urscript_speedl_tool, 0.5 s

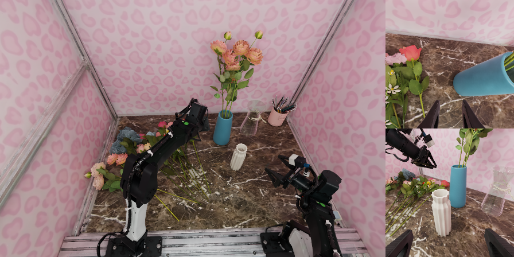R 334 672 356, -63 9 77, 77 0 64, 91. L 37 668 582, 26 66 71, 95 -29 -8, 29. Camera 876, -1 77 63, 100 1 0

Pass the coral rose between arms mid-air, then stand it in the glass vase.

speedl(in_tool([0.000, 0.000, 0.000, 0.00, 0.00, 0.00]), a=5) # right
rq_move(0) # right
speedl(in_tool([-0.068, -0.084, 0.070, 0.24, -0.37, -0.19]), a=5) # left
rq_move(171) # left
